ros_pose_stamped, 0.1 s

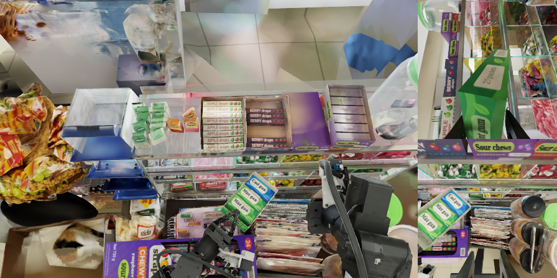R 276 -258 460, 50 0 -87, 0 -100 0, 26. L 278 -79 329, 73 -69 -3, -1 4 -100, 40. Camera 140 -11 1132, 41 -1 -91, -3 -100 -1
right_pose: {position: {x: 0.2763, y: -0.2576, z: 0.4601}, orientation: {x: 0.966, y: 0.002, z: 0.258, w: 0.001}}
right_gripper: {position: 0.0264}
left_pose: {position: {x: 0.2783, y: -0.0789, z: 0.3289}, orientation: {x: -0.275, y: 0.664, z: -0.634, w: 0.284}}
left_gripper: {position: 0.0404}

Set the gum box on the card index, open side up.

right_pose: {position: {x: 0.2764, y: -0.2576, z: 0.4599}, orientation: {x: 0.966, y: 0.003, z: 0.258, w: 0.001}}
right_gripper: {position: 0.0267}
left_pose: {position: {x: 0.2630, y: -0.1333, z: 0.2909}, orientation: {x: -0.158, y: 0.730, z: -0.648, w: 0.151}}
left_gripper: {position: 0.0390}
